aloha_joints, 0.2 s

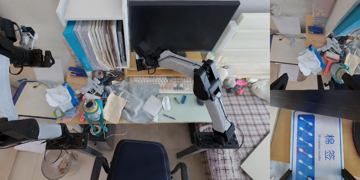R joints 45 132 113 -44 17 31, 426 -28 145, 51 10 -85, 18 -98 0, 69. L joints 13 76 98 -84 7 12, 271 431 378, 49 0 -87, 0 -100 0, 95. Camera -153 28 895, 48 1 -88, 0 -100 -1
[0.233, 1.325, 1.717, -1.467, 0.115, 0.207, 1.00, 0.790, 2.308, 1.969, -0.769, 0.303, 0.533, 0.73]

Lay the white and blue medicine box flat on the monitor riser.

[0.233, 1.325, 1.717, -1.467, 0.115, 0.207, 1.00, 0.793, 2.305, 1.972, -0.774, 0.304, 0.535, 1.00]
